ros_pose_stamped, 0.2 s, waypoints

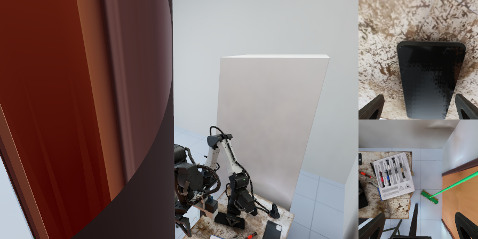R 275 -268 326, 48 3 -87, 3 -100 -1, 94. L 256 96 31, -6 2 -100, 40 -92 -5, 94. Camera 530 -649 874, -62 70 -36, 75 66 0
right_pose: {position: {x: 0.2755, y: -0.2683, z: 0.3260}, orientation: {x: -0.968, y: -0.015, z: -0.250, w: 0.010}}
right_gripper: {position: 0.0940}
left_pose: {position: {x: 0.2556, y: 0.0961, z: 0.0314}, orientation: {x: -0.979, y: -0.202, z: 0.027, w: 0.018}}
left_gripper: {position: 0.0940}

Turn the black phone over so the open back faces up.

left_pose: {position: {x: 0.2669, y: 0.0893, z: 0.0226}, orientation: {x: -0.979, y: -0.206, z: 0.006, w: 0.004}}
